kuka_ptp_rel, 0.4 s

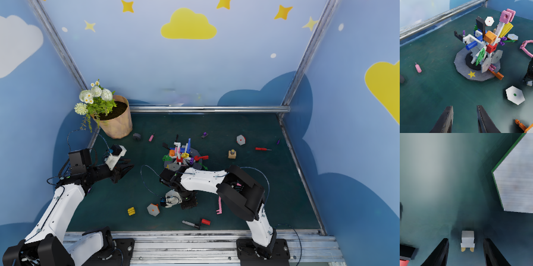R joints 60 115 77 -56 3 -42, 182 -10 24, 1 -8 -100, 98 21 0, 39. L joints 13 61 38 -25 50 39, 286 238 189, 60 -65 -47, -73 -68 1, 30. Camera -122 -54 889, 63 0 -77, 0 -100 0

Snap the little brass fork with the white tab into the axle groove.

R: PTP_REL {A1 -0.04, A2 0.09, A3 -1.57, A4 1.69, A5 0.00, A6 -0.05}
R: GRIP(37.7)
L: GRIP(30.0)
